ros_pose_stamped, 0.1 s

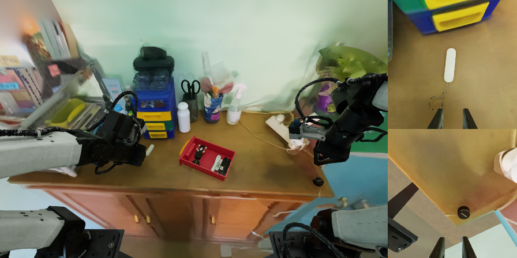R 207 -369 123, -1 0 -100, 79 -62 -1, 19. L 266 199 61, 51 -14 -85, -26 -96 0, 21. Camera -79 -4 555, 69 2 -72, 1 -100 -1
right_pose: {position: {x: 0.2071, y: -0.3685, z: 0.1231}, orientation: {x: -0.899, y: -0.438, z: 0.005, w: 0.003}}
right_gripper: {position: 0.0187}
left_pose: {position: {x: 0.2656, y: 0.1995, z: 0.0612}, orientation: {x: 0.953, y: -0.127, z: 0.272, w: 0.038}}
left_gripper: {position: 0.0214}

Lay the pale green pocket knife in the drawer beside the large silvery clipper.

right_pose: {position: {x: 0.2071, y: -0.3685, z: 0.1231}, orientation: {x: -0.899, y: -0.438, z: 0.005, w: 0.002}}
right_gripper: {position: 0.0185}
left_pose: {position: {x: 0.2797, y: 0.2070, z: 0.0576}, orientation: {x: 0.932, y: -0.155, z: 0.322, w: 0.055}}
left_gripper: {position: 0.0212}
